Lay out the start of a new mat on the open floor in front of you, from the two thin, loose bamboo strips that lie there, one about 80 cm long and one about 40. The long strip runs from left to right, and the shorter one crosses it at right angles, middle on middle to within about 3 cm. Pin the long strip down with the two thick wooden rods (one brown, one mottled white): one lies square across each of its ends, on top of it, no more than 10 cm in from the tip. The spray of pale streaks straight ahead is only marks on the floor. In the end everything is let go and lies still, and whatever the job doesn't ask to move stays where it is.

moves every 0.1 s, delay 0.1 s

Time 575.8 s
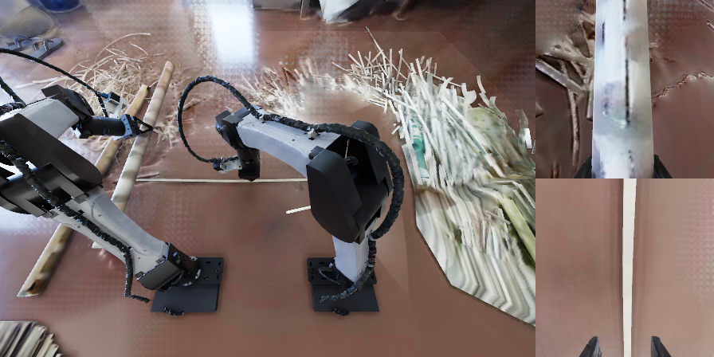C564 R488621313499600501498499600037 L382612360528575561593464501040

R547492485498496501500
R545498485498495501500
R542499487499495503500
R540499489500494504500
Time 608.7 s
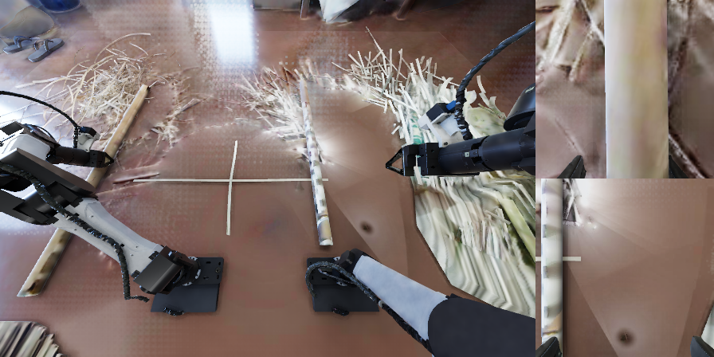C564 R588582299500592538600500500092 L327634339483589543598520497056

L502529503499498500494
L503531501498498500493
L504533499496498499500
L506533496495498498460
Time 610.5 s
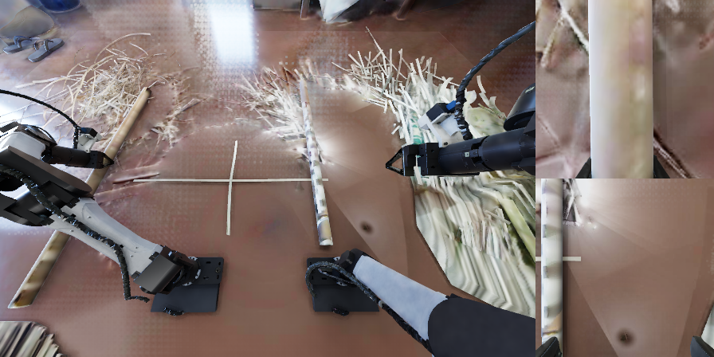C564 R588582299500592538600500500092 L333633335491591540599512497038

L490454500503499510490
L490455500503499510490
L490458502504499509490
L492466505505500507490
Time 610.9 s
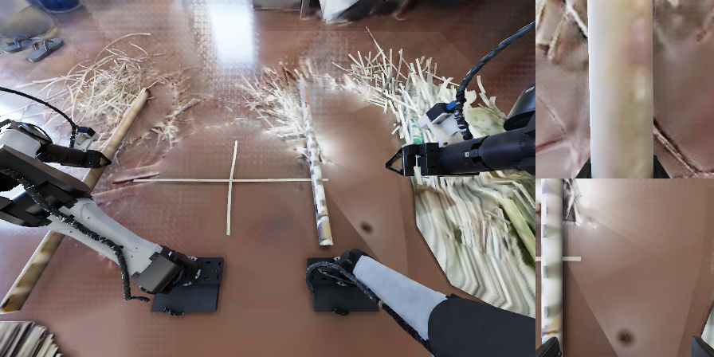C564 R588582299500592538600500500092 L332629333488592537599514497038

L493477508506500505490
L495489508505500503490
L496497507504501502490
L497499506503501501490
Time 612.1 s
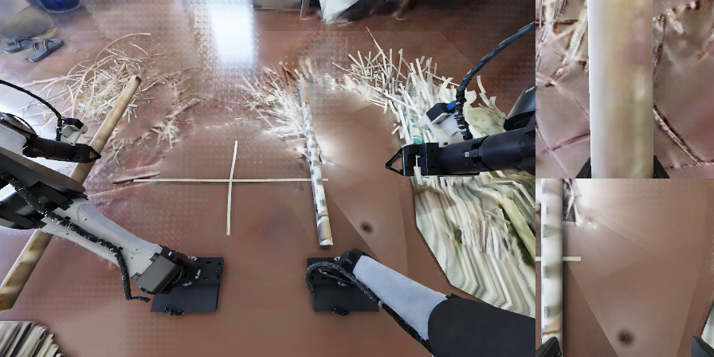C564 R588582299500592538600500500092 L330621335482589542598520498038

L507503501
L513503503
L527503506
L538498509
L538491513
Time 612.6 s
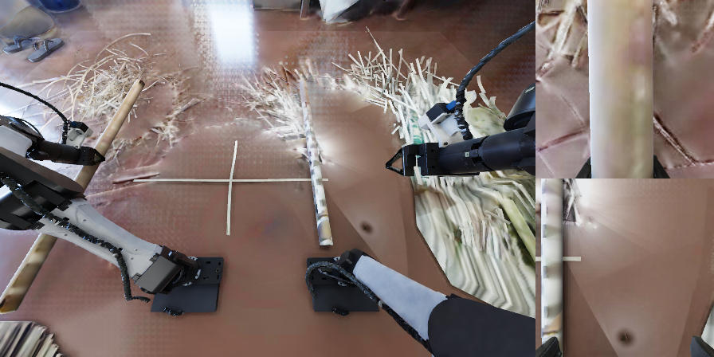C564 R588582299500592538600500500092 L334625334484590541598518497038

L539487518502498503490
L537488518502497504490
L538493514501495503490
L538500511499494502490
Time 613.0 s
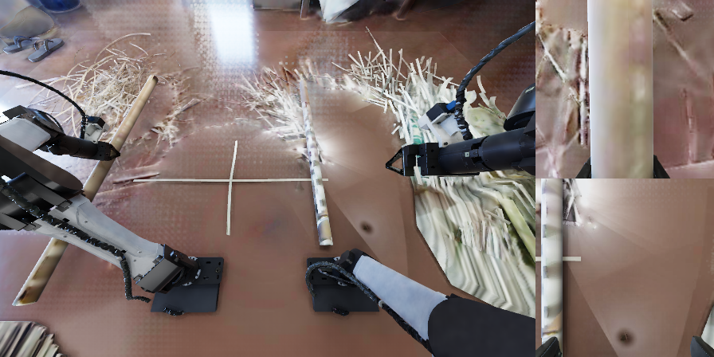C564 R588582299500592538600500500092 L348622339486589543598518494038

L538505510499494502490
L538509510499494502490
L524506506499495502490
L522508506500494503490
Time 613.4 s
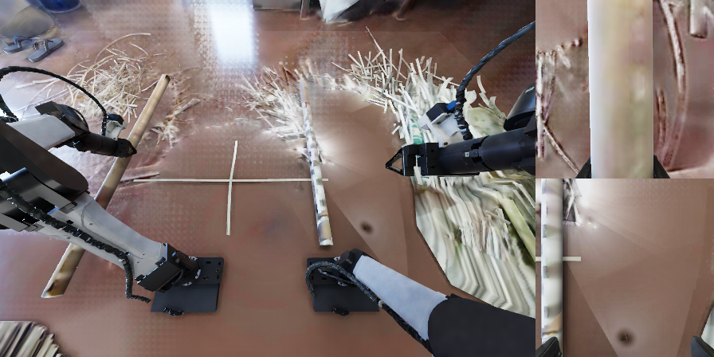C564 R588582299500592538600500500092 L363624343486590542598517495038

L523510508500494504490
L528514507500494504490
L526518507499494503490
L526520508500496503490
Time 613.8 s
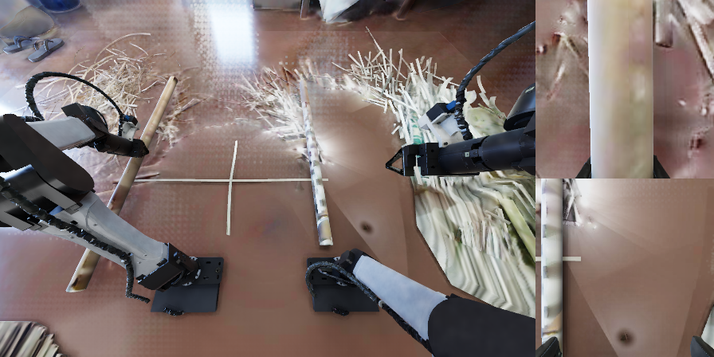C564 R588582299500592538600500500092 L372628345486590542598518496038

L514518505500495503490
L502516501500495504490
L495513500500494504490
L493514499500495504490
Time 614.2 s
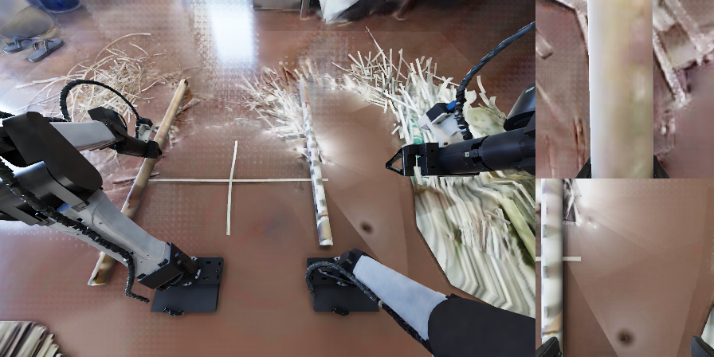C564 R588582299500592538600500500092 L379633347486590542598518495038

L495515497499495503490
L496516497499496502490
L497515498498496501531
L498515497498496501531
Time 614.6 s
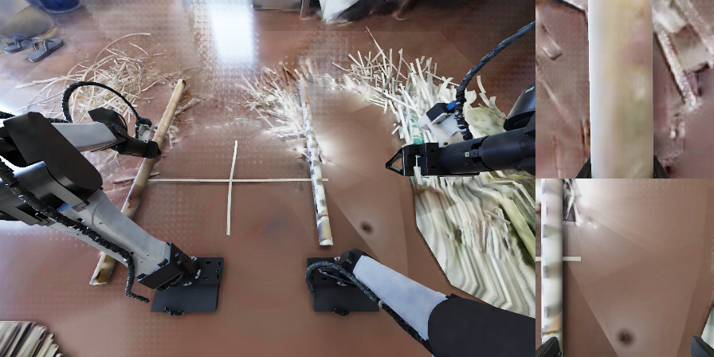C564 R588582299500592538600500500092 L378633348483589543598520496039

L499504496498496501527
L503497490494497498500
L505480482490496497500
L506467476487496495500
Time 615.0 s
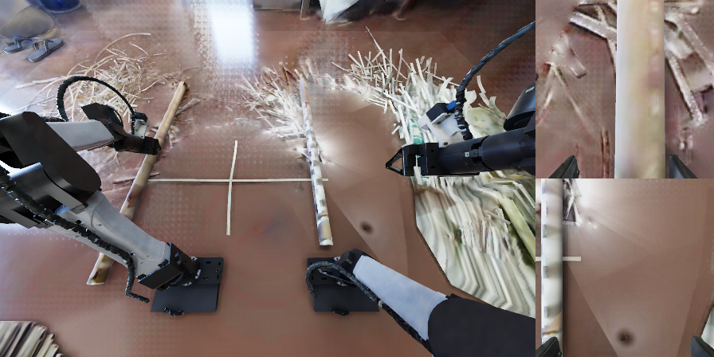C564 R588582299500592538600500500092 L376626351480585549597524498067

L509463462482495492512
L510466449476494490512
L511482439471494488515
L513496434468494486509
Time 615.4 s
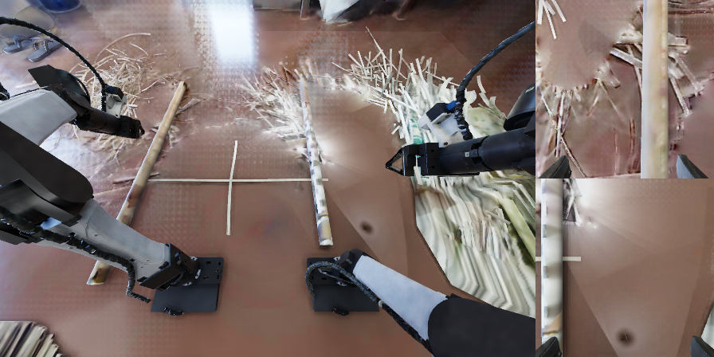C564 R588582299500592538600500500092 L374601350478583551597526500080

L514515432466494486511
L515526435466495486507
L513531443469496488500
L512533449472497489500
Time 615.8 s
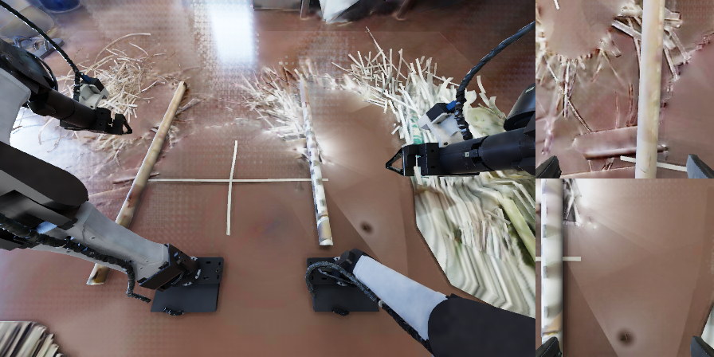C564 R588582299500592538600500500092 L375592339482591538598519501093

L509535455474498491500
L508535459475498491500
L507533463477498492500
L506531466478498493500
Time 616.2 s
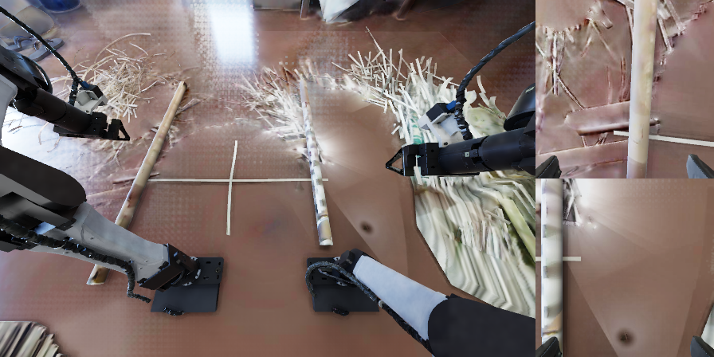C564 R588582299500592538600500500092 L376592332486595529599514501093

L506534469479499493500
L505534470479499493500
L505533470480499493500
L504533470480498493500
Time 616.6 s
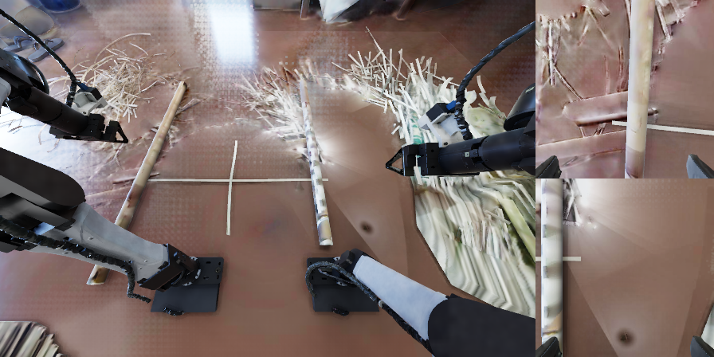C564 R588582299500592538600500500092 L376592329487596525599513500093

L505534472480499493500
L505533474481499494500
L505533477482499494500
L505533478482499494500
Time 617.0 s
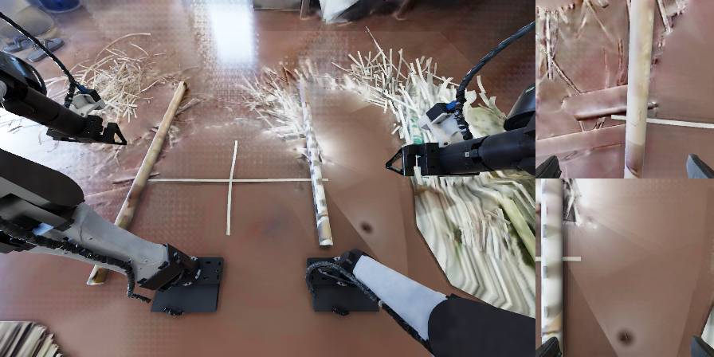C564 R588582299500592538600500500092 L376592327488597523599512500093

L505533478483499494500
L505533479483499494500
L505531481484499494500
L505526484487499495500
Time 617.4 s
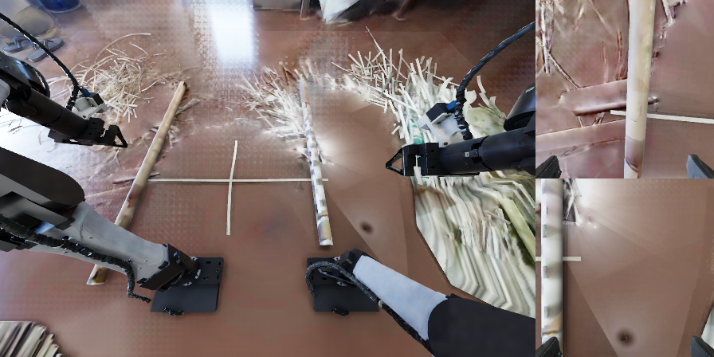C564 R588582299500592538600500500092 L376594325489598518599511500093

L505516488491500496500
L504506492496500498500
L503502496
L502501499
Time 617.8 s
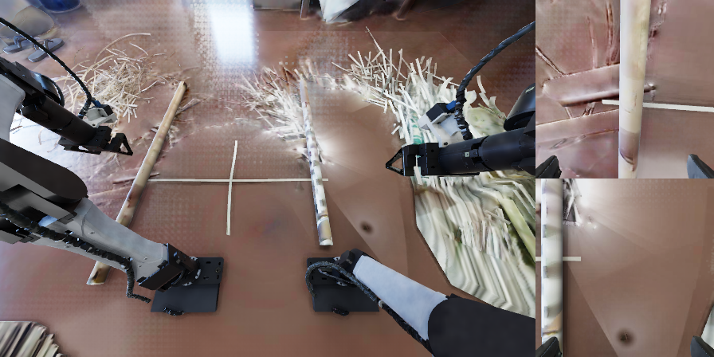C564 R588582299500592538600500500092 L377599322492599508600508499093

hold
hold
hold
hold
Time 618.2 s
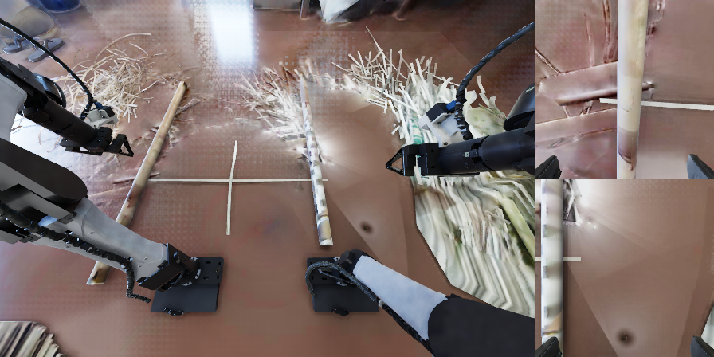C564 R588582299500592538600500500092 L377600322493599507600507499093

hold
hold
hold
hold
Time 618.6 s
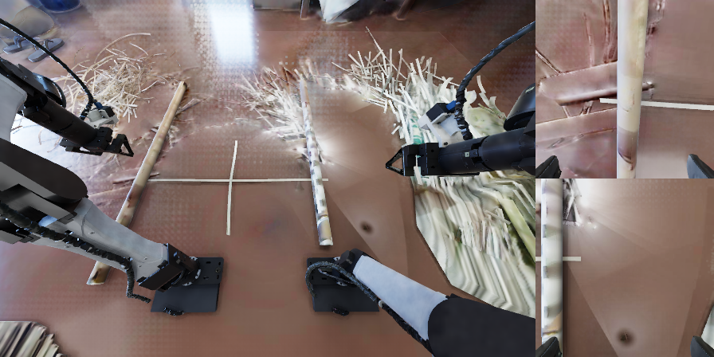C564 R588582299500592538600500500092 L377600322493599507600507499093

hold
hold
hold
hold
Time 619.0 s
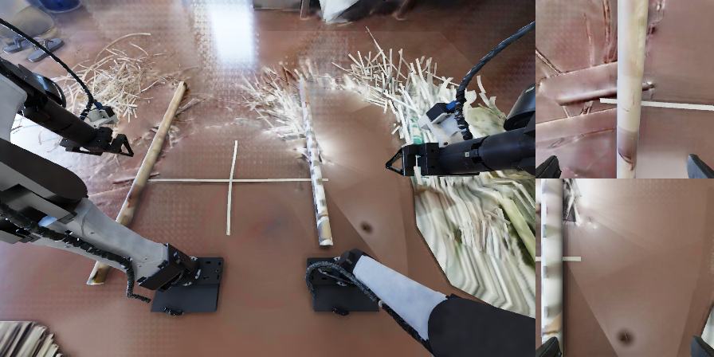C564 R588582299500592538600500500092 L377600322493599507600507499093

hold
hold
hold
hold
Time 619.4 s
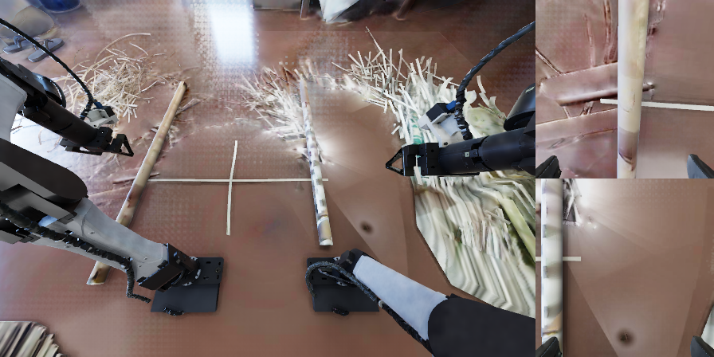C564 R588582299500592538600500500092 L377600322492599508600508499093

done
